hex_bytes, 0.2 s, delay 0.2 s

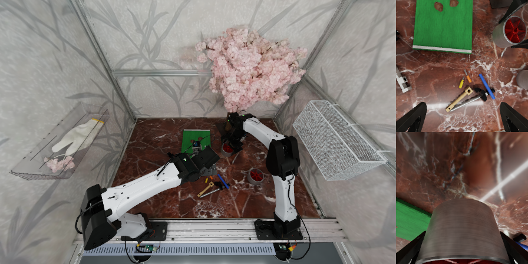R 179 712 458, -25 97 -6, 57 9 -81, 80. L 14 608 291, 16 85 50, 98 -19 1, 96. Camera 797, 0 77 64, 100 0 0

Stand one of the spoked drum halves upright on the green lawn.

7886E385C9B38AF4B598E800800800800800800000
